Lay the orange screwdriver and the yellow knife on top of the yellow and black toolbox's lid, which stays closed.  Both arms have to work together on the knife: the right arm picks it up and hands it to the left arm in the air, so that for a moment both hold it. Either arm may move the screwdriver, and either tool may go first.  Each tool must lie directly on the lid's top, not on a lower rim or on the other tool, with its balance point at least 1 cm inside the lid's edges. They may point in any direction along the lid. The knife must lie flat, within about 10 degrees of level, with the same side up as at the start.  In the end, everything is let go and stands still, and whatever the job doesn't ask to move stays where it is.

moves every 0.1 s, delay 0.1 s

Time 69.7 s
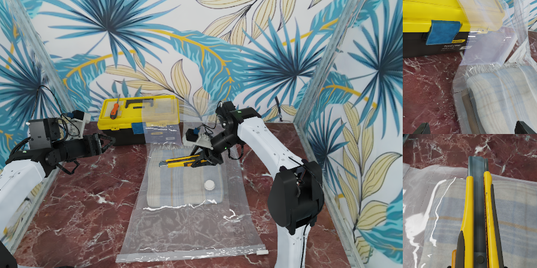C547 R496649358425564485481501598035 L425641372553549569582452470065

L535497473505528512500
L535499474505528511500
L535503474505528510500
L535506475504528510500
L536506475504528509500
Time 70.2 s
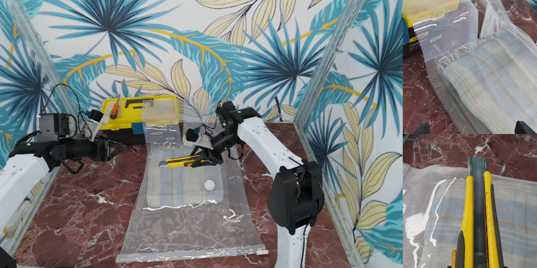C547 R496649358425564485481501598035 L437639366565552555574470441065

L536505475505528509500
L535504474505528508500
L535504474505528508500
L533504475505527507500
L523504479503520505500
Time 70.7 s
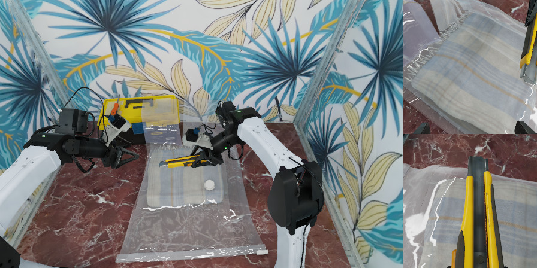C547 R496649358425564485481501598035 L451639361573557537554486417065

L520504479502518503500
L519503480501517503500
L521502481501517502500
L517502483500514501500
L513502483499512501500
